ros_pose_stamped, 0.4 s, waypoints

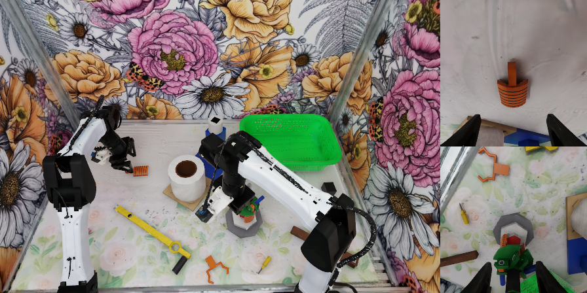R 217 -91 195, -2 1 -100, 75 66 0, 49. L 473 271 64, 4 -26 -96, 100 6 2, 73. Camera -145 -50 876, 65 -1 -76, -2 -100 0
right_pose: {position: {x: 0.2171, y: -0.0908, z: 0.1950}, orientation: {x: -0.411, y: -0.911, z: -0.003, w: 0.011}}
right_gripper: {position: 0.0490}
left_pose: {position: {x: 0.4732, y: 0.2711, z: 0.0639}, orientation: {x: 0.680, y: 0.721, z: -0.082, w: 0.104}}
left_gripper: {position: 0.0729}

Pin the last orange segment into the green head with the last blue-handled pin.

right_pose: {position: {x: 0.2170, y: -0.0909, z: 0.1948}, orientation: {x: -0.411, y: -0.911, z: -0.002, w: 0.011}}
right_gripper: {position: 0.0502}
left_pose: {position: {x: 0.4862, y: 0.2674, z: 0.0493}, orientation: {x: 0.675, y: 0.725, z: -0.065, w: 0.122}}
left_gripper: {position: 0.0737}
